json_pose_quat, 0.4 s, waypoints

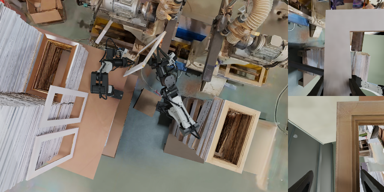R 282 0 475, 78 59 20, -3 35 -93, 79. L 262 137 97, 30 -89 -34, 8 -33 94, 37. Camera 5 10 1349, 3 -2 -100, 28 -96 3
{"right": {"position": [0.282, 0.000, 0.475], "rotation": [0.737, -0.518, 0.365, -0.234], "gripper": 0.079}, "left": {"position": [0.262, 0.137, 0.097], "rotation": [0.567, 0.809, 0.120, 0.100], "gripper": 0.037}}

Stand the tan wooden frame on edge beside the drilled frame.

{"right": {"position": [0.277, -0.006, 0.456], "rotation": [0.722, -0.538, 0.371, -0.229], "gripper": 0.094}, "left": {"position": [0.263, 0.136, 0.101], "rotation": [0.577, 0.802, 0.115, 0.102], "gripper": 0.000}}
